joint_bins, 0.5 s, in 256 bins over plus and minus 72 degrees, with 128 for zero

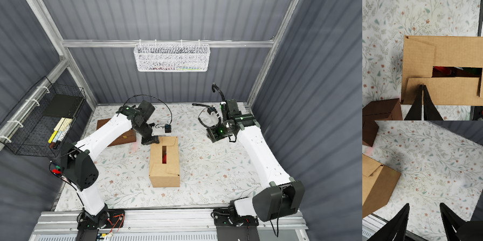R joints 12 79 81 -63 -8 -14, 319 -215 234, 44 23 -87, 46 -89 0, 59. L joints -32 105 97 -68 18 54, 314 59 175, 3 -39 -92, -100 -6 -1, 0. Camera -128 -49 877, 64 -1 -77, -2 -100 0

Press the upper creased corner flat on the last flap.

128 128 128 128 128 128 168 128 125 136 121 131 126 0
